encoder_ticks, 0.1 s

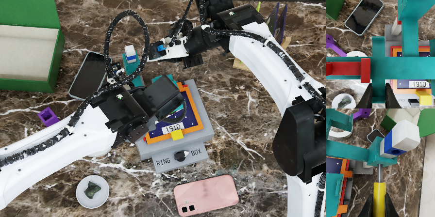R joints 23 125 111 -49 -36 -86, 439 -12 155, 11 69 -72, 85 30 42, 17. L joints -51 101 83 -61 -25 -66, 283 66 143, 44 14 -89, 29 -96 0, 18. Camera -3 7 850, 40 -3 -92, 0 -100 4
2315,3465,3310,1492,1640,1067,17,1470,3201,2992,1352,1759,1295,18

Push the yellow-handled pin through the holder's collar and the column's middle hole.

2306,3471,3305,1498,1612,1062,0,1470,3201,2992,1352,1759,1295,0
